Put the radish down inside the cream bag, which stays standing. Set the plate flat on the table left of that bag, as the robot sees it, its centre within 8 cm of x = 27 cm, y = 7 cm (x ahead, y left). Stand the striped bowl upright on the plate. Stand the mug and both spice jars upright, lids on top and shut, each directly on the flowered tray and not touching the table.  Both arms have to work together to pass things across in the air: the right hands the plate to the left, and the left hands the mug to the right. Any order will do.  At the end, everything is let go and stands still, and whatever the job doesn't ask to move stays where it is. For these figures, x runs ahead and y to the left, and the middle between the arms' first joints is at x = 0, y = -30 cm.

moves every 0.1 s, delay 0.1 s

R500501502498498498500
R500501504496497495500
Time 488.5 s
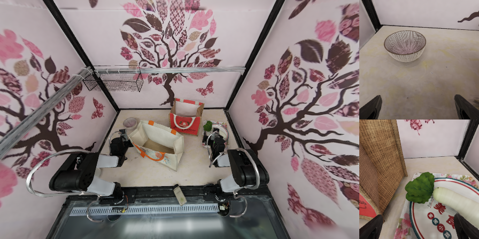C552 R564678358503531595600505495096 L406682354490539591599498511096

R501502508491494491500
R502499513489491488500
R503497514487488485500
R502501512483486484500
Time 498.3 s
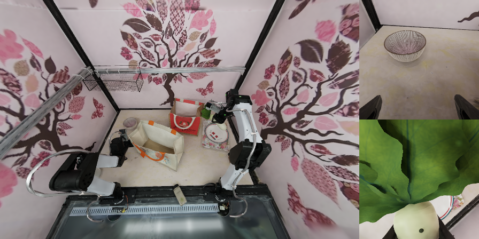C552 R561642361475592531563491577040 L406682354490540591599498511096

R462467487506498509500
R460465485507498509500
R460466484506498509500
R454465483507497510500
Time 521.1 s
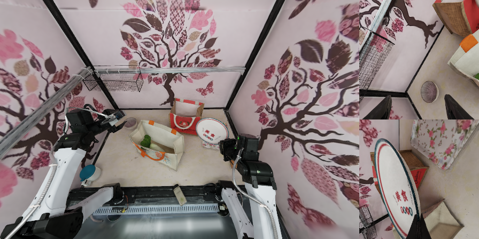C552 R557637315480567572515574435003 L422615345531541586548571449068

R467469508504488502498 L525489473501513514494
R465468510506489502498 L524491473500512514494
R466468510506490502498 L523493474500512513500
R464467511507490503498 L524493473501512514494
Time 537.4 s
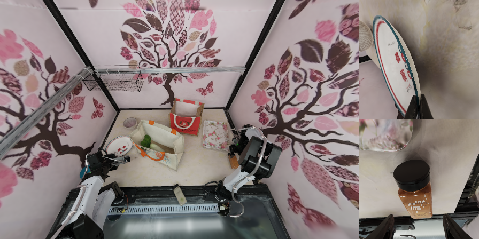C552 R601687310497595468599498486067 L394689314487573568513569429003

L499490507505499500497
R498499498499497501500 L499493507505499499497
R498498497499493501500 L498495508506498499497
R497503496499489501500 L498498508507498499497
R497508494499486501500 L498499509508498499497
R498514495500489500500 L498500510507498499497
R501517501502492499500 L499499510507498499497
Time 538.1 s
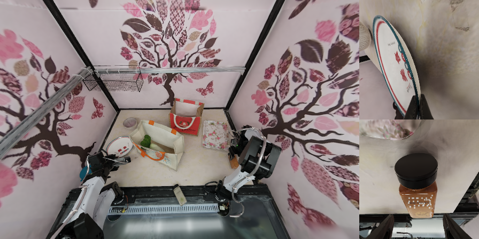C552 R600689307497593464600501493067 L394691314487572568514569429003

R504517505504495498500 L498497510507498499497
R504518507505496498500 L498498508506498499497
R504518506504497498500 L499499507504499499497
R504517505503498498500 L500501505503499499497
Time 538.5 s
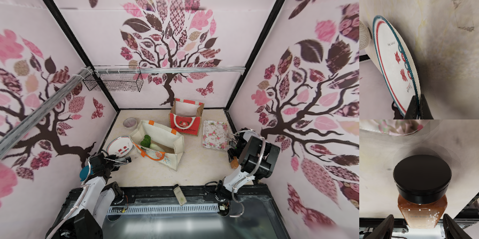C552 R599693306499593464600501498067 L393693315486570570514571431003

R504515506503499498500 L500501504503499498497
R504512505503499498500 L501502502502499498497
R503509505503499499460 L501501502501499498515
R503506505503499499460 L502501501501499497515
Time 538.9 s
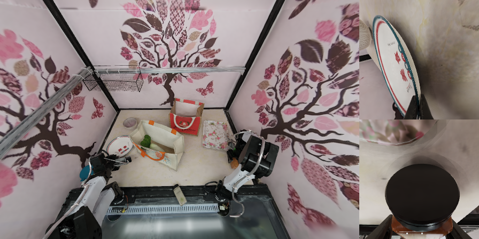C552 R600697306499594465600500498059 L393694315486569571514572432004

R502504505502499499460 L501501501501499497512
R501504505502499499460 L501500501501499498500
R501504505503499499460 L502499501
R502504504503499499460 L502498502
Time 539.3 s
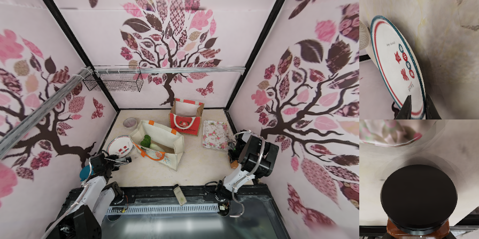C552 R600697306500594465600500499042 L393694315486569571514572432016

R502499505503499499490 L502495497501499498500
R502495506503499499490 L503492493501499497500
R502482505503499499490 L505485486500499497500
R503470504 L506477481499499497500
R501465513507499499490 L507468482498500496500
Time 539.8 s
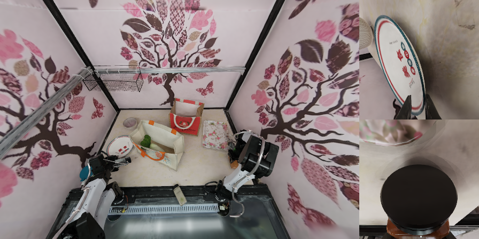C552 R600696306500593465600500499042 L393692313485568572514574434016

R498464521513499498490 L507462485496500495500
R494469525515499498490 L509465486494501494500
R490476532519499499490 L504473494493495487500
R488481540523499499490 L497477502494489482500
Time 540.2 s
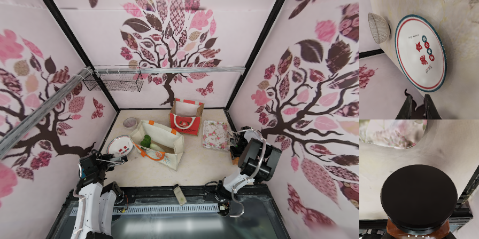C552 R600688310503596472600497500042 L393677312483566574514576436016

R489484548527500499490 L491484512495484477500
R490485554530501498490 L488487518497481476500
R490487558532501498490 L488487523499480476500
R489488559532501498490 L487485528501479477500
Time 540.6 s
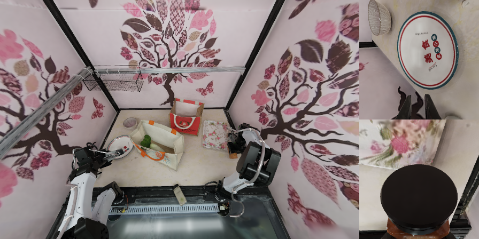C552 R597685321504599490600496501042 L389673315486573566536566434016

R488489560533501498490 L488484533503478477507
R488488562533501499490 L490485536503477477507
R489486564534502499490 L492487539503477477508
R489484566535502499490 L493486541503477478500
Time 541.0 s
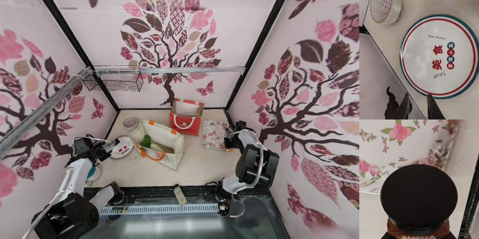C552 R593686333505599512600495500042 L385672325490578561561553442024

R488482568537502499490 L493489543502476478506
R487479569538501499490 L493491543501475478500
R487475570539501499490 L494493543501475479506
R488471572539501499490 L494494543501475479500
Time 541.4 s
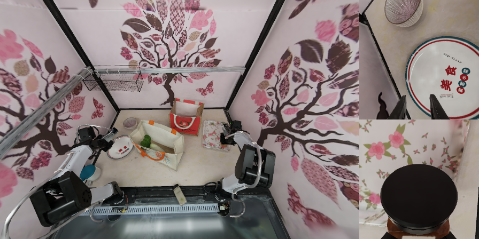C552 R588688346505594533600495498042 L383671338494580559581539456031

R487469572540501500490 L494495544501475479506
R486469571540501500490 L494496545501474478500
R485471568539501501490 L495498546501474478506
R484471566538501501490 L497499546501475478505
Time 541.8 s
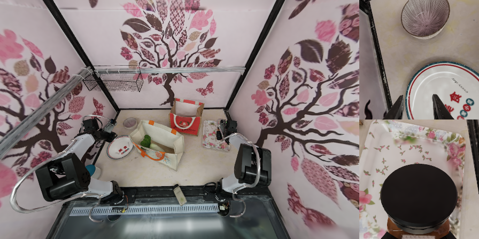C552 R584687360507583556600495496042 L381671353497582558595521475038

R484467566539501501490 L497500546501475479505
R484463565540502501490 L498501547501475479500
R485462560540502501490 L498502547501475479500
R487461553538502501490 L499504543501477480500
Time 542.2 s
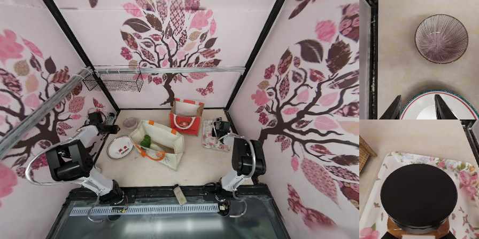C552 R578688374505568573600498495042 L380673367499582557600503497043

R492460543533502500490 L499503532501481484500
R493459538531502500490 L500504526501484486500
R494460533529502500490 L501502523501487488500
R493464529526501501490 L501502524501489490500
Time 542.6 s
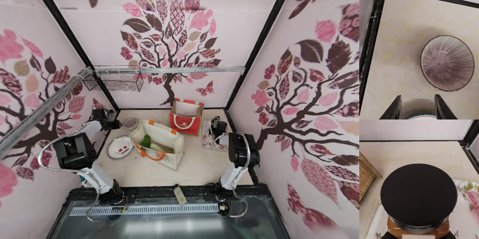C552 R575688383506554584600499494042 L378676377501582557598489515043

R494467523523501501490 L501502518501492492500
R495469520520501501490 L502503515500494493500
R496471517519501500490 L502503512500495494500
R496474515517500500490 L502503513501496495500
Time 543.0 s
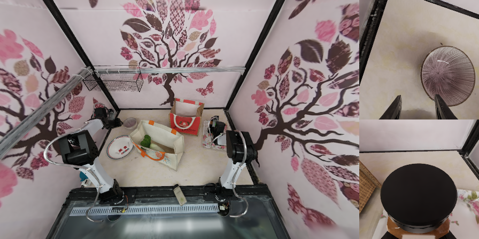C552 R574687387507547588600500493042 L378677381501582558596483522043

R496476514517500500490 L503505511500497496500
R496477512515500501490 L503505511501498497500
R496478511514500501490 L503506510
R497477510513500501490 L502504509
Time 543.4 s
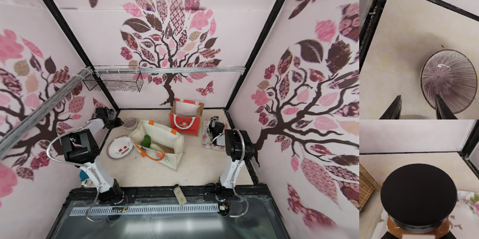C552 R574689388507544589600500492042 L378679383502582558595481524043

R497475510513500500490 L502503507
R497475509513500500490 L503503505
R497474509513500500490 L503503504
R496475509513499500490 L503503504
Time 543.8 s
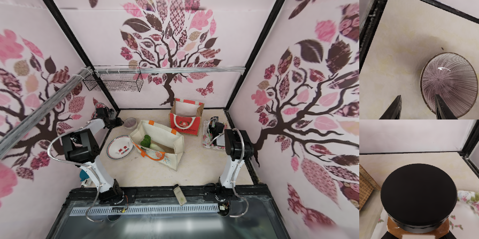C552 R574689388507544590600500492042 L378679384501581559595481524043

R496475510513499500490 L503503503
R496475510513499500490 L503503503
R496475509512499500490 L503503503
R496474509512499500490 L503503503
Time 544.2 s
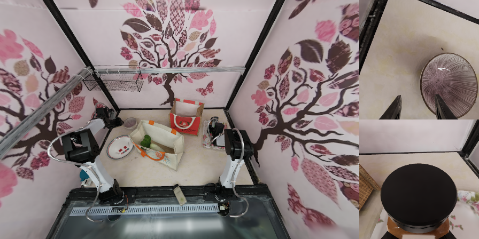C552 R574689388507543590600500492042 L378679384501581559595481524043

R496474509512499500490 L503503503
R496474509512499500490 L503502503
R496474509512499500490 L502500503
R496474509512499500490 L500498502
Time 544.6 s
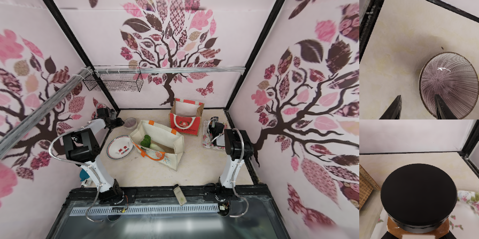C552 R574689388507543590600500492042 L378681385502581558595480525043

R496474509512499500490 L499498501
R497477508511500500490 L499499500
R499481506509500501490
R500484505507500501490
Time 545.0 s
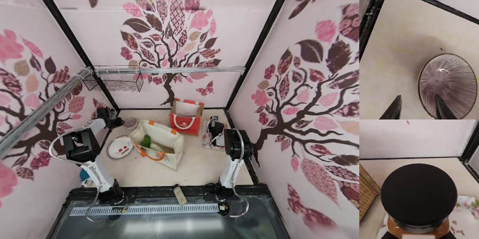C552 R573687389507539592600500493042 L379680385502581559595479525043

R501486504506500500490
R501486504506500500490
R501486504506500500490
R501486504506500500490
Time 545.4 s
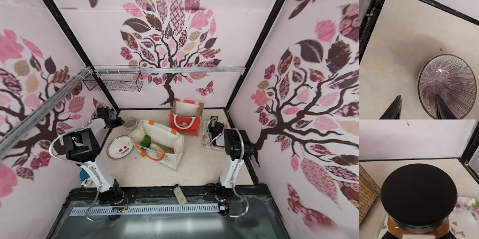C552 R573686389507538592600501493042 L379680386502581559595479525043

R501486504506500500490
R501486504506500500490
R501487504506500500490
R501490503504500500490
R501493502
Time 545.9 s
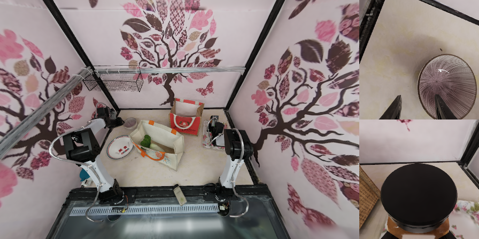C552 R573684390507535593600501493042 L379680386503581559595479525043

R501496501
R501496501
R502499500 L501503502
R502503500 L502507504499501500500
R502509499502501499490 L502513507
R501517499 L502517509
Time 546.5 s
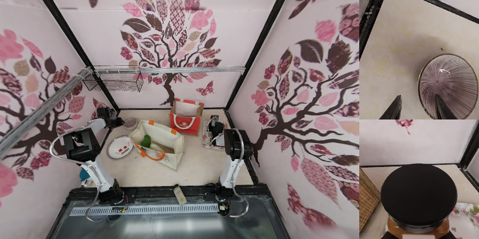C552 R573683390507533594600501493042 L378681386503582558594479525043

R501524498 L503518510
R501524498 L503515513
R501519499 L501510515503500501500
R501515500 L500506515504500502500
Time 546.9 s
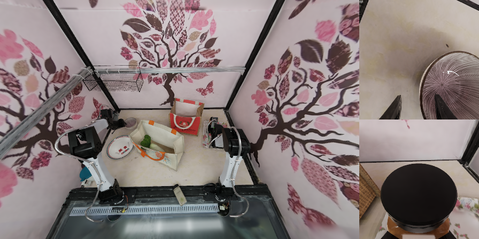C552 R573689390507533594600501493042 L379689387504583555594479525043

R501513500 L499503513504499502500
R501512500 L499502512504499502500
R501509499499500499524 L499500510503499502460
R501507499499500499524 L498498508503499502460
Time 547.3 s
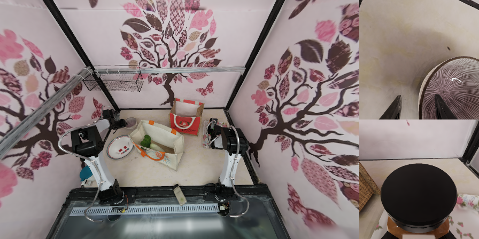C552 R573692390507532594600501493042 L380691390504583556594478525033

R501506499499500499522 L498497505502499502477
R501508499 L497503500500499502493
R501510498 L497503500500499502493
R501511498497500500500 L497503500500499502493
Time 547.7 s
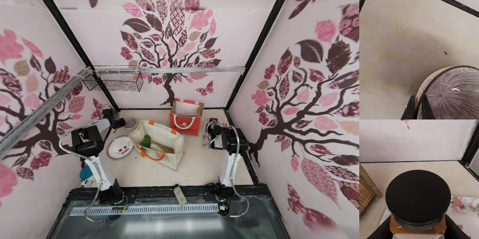C552 R573690390507530595600501493065 L380690391505581558594477524008

R501511498496500500500 L497503500
R500510493495500500500 L497500500
R500508488494500500500 L497497500
R499505478492500500500 L498492500
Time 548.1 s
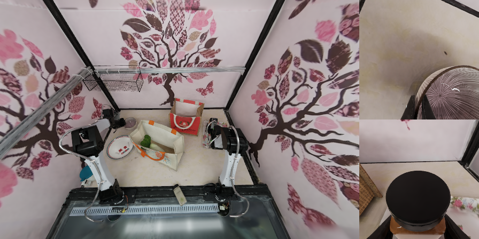C552 R573691390507530595600501493065 L380690391505581558594477524008

R499497473492500500500 L497486500
R499482468490500500500 L498477500
R499474466488500500500 L498468502
R496475463485499500500 L498463499503499502493
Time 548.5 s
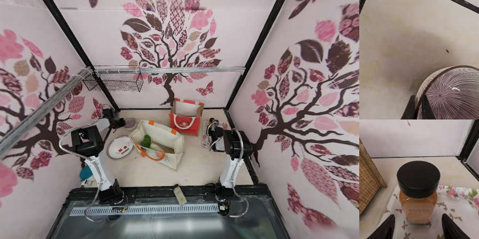C552 R573686382507535594600501493065 L380689390504583555594479526008

R493483461484499499500 L498459494504498502493
R491498461481499499500 L498460489505497502493
R483516457477498498500 L498457485506496502493
R478525454475497497500 L498459482507495502493
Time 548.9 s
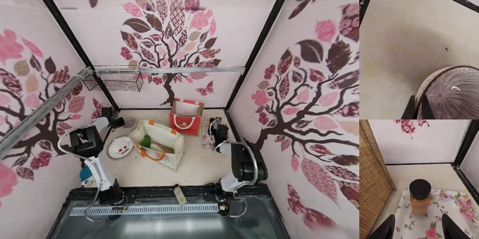C552 R571672374506538592600500494065 L380686388503585553594480527008

R475529450474497496500 L498464480506494501493
R484527459478498496500 L497471486506495501493
R486526459478498496500 L495473486506494501493
R486526456478498495500 L494474484506493502493
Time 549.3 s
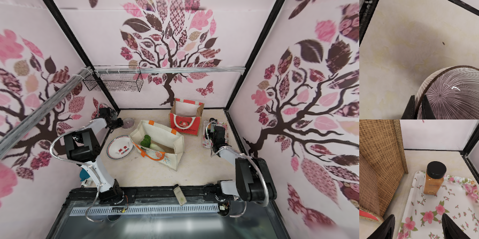C552 R563673363502551586600498499065 L380682383501585553593480530008

R481526450477497495500 L494472480506492502493
R486522458481498495500 L494470488508494502493
R490523457480499495500 L493469489509494502493
R490525453478499494500 L493472487509493502493
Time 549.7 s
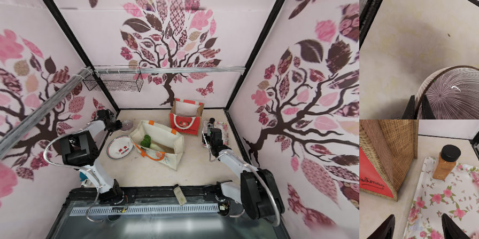C552 R556675353500561579600495504065 L380681376499586552591480535008

R485524447477498494500 L494474482508492502493
R491520456481499495500 L494474488508494503493
R494519455481500494500 L494473490509494503493
R494518453481499494500 L493474489509493503493
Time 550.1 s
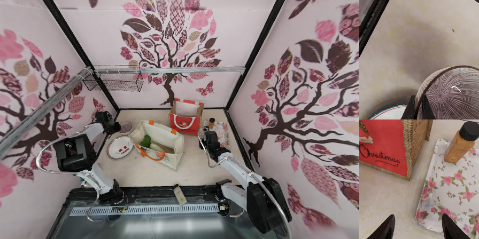C552 R549678342498571570599493510065 L380680370496586551590480540008

R489516448480497493500 L494476483508492502493
R495512458483499494500 L494476487508494503493
R498511457483500493500 L493475488508494503493
R497508455483499493500 L493476487508493503493
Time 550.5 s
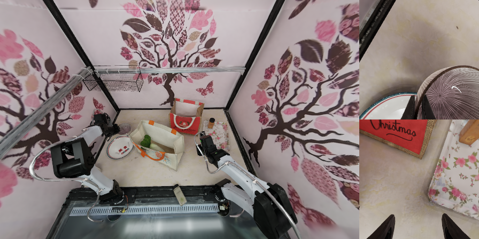C552 R544682331497580560598491516065 L379679364493586551588481544008

R493505450483497493500 L494478483508492503493
R498503460486499494500 L494479487508493503493
R502504458485500493500 L494479488508494503493
R502504455484499492500 L493480487508493502493
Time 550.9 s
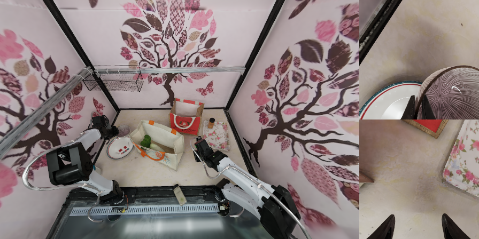C552 R539683319496587550597491523065 L379678359490585551585481548008

R498502449483497491500 L494481483508492502493
R503501459486499492500 L494481487508493503493
R506501458486500491505 L495481488508494503493
R507501454485499491505 L494482487508493503493
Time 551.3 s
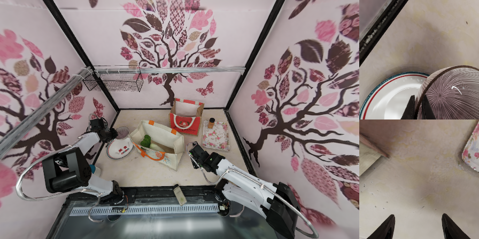C552 R534684308496592539595491529066 L379678353487585551583481553008

R503500447483497491500 L494484482507493503493
R506499458486498492500 L494483487507494503493
R508498457485499491500 L494484488507494503493
R508498454484499490500 L495486487507493503493
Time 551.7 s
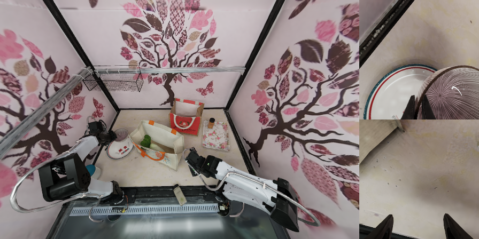C552 R531684296497596529593492536069 L378677348485585551581481556008

R504497447483496489500 L496488482506493502493
R509498458485499490500 L495487487507494502493
R510497458485499489500 L494486490507494503493
R510496456485499488500 L495488489506494503493
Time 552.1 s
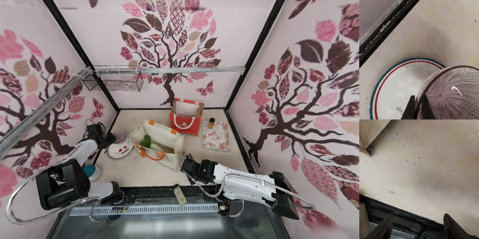C552 R527684284497598518590495543069 L378677342482585550578481560008

R506494449484496488500 L496489487506494503493
R509494460487498489500 L495488490506495503493
R508493463487499488500 L495488491506495502493
R504493462486499487500 L495490491506495502493
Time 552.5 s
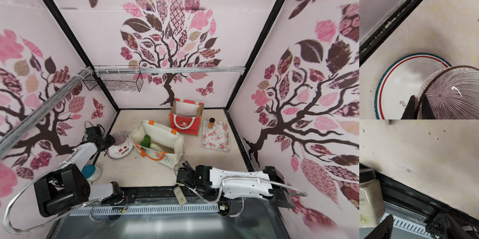C552 R524684272500600506587497549069 L378677339480584550576481562008

R499492456485496486500 L496492489505495502493
R504493466488498488500 L497491492505495502493
R498493475488498487500 L496491493505495503493
R490493482487498487500 L496493492505495503493
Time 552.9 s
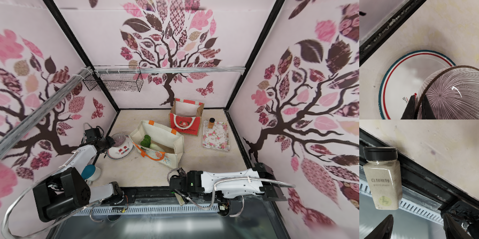C552 R518683261504600494585500553069 L378677336479584550574480564008

R482493484487497487500 L496494490505496502493
R482495491488496488500 L496494491505496502493
R487497498489496489500 L495493493506496503493
R495497502491496489500 L497493495506496503493
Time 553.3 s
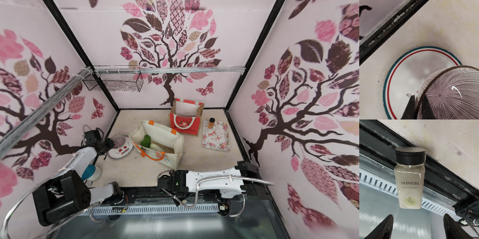C552 R507682257509598484584501554069 L378679333478585549573481566008

R501499504492496489500 L496495497506497503493
R504499503492496489500 L495494500506497503493
R506499503493497489500 L495493501507497503493
R510501502494497489500 L494493502507497503493
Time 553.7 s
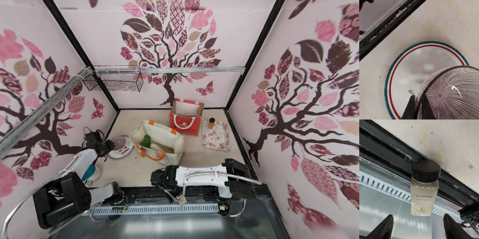C552 R500684260510597479583503555069 L379681330478585548572481567008

R513501500495497490500 L494493503507497503493
R514502499495497490500 L494493504507498504493
R513502499496498490500 L494493505507498504493
R515502498496498491500 L495494504507498503493
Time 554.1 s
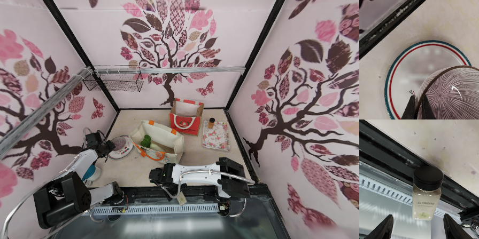C552 R499685261512596476583503556069 L379682330477585548571481567008

R516503497497499492500 L495494505506498503493
R517502496497499493500 L495494505506498503493
R518502496498499492500 L495493505506498503493
R519501496498499491500 L495493504506498503493
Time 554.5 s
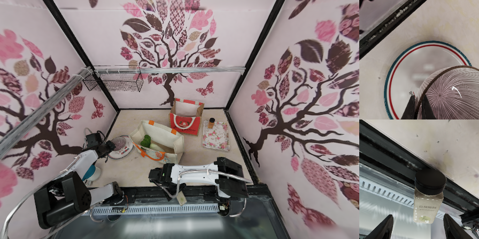C552 R498687261512596476582504557069 L378682330477584549571481567008

R519499497498499491500 L496494503505498503493
R520499497498499491500 L496493503505498503493
R520499497498499491500 L496493503505498503493
R520499497498499491500 L496493503505498502493
